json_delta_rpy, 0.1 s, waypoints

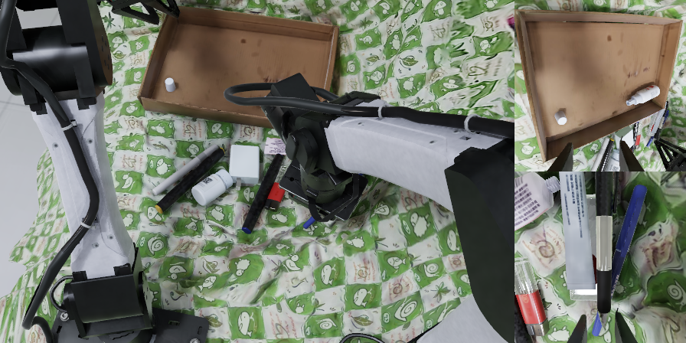R 229 -30 45, 20 -7 -98, -33 -94 0, 20. L 437 254 161, 16 -50 -85, -2 -86 50, 35. Camera -118 -2 713, 49 10 -87, 20 -98 0

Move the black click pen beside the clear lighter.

{"right": {"position": {"x": -0.4, "y": -2.0, "z": -12.7}, "rotation": {"roll": -0.9, "pitch": 0.7, "yaw": -0.4}}, "left": {"position": {"x": 1.4, "y": 2.3, "z": 3.7}, "rotation": {"roll": -1.6, "pitch": -1.3, "yaw": -0.2}, "grip": 0.39}}
